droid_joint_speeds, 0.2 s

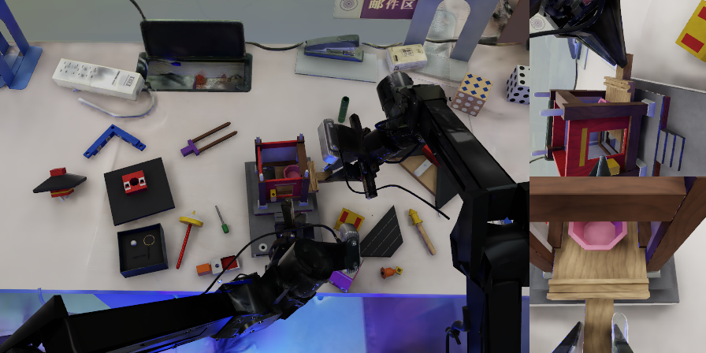R joints 10 135 114 -65 -43 -84, 444 -116 67, -7 68 -73, 100 8 -2, 17. L joints -61 104 62 8 -40 53, 327 -55 130, 86 -24 -46, -49 -12 -86, 0. Camera 0 -2 862, 48 1 -88, -1 -100 -1

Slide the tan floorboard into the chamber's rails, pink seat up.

[0.05, -0.01, -0.05, 0.10, -0.03, 0.10, 0.98, 0.00, 0.00, 0.00, 0.00, 0.00, 0.00, 1.00]
